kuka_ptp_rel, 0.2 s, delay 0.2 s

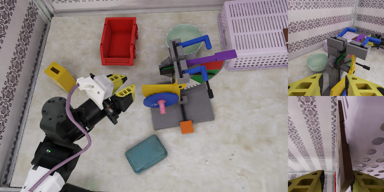R joints -26 129 52 74 -55 87, 480 -387 92, 87 49 -4, -2 -3 -100, 30. L joints -15 47 30 12 30 1, 282 147 280, 72 -69 -9, -69 -72 2, 26. Camera -2 15 853, 40 14 -91, 6 -99 -13

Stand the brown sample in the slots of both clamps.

R: PTP_REL {A1 0.01, A2 -0.04, A3 -0.08, A4 0.04, A5 0.05, A6 -0.12}
R: GRIP(29.9)
L: GRIP(26.0)
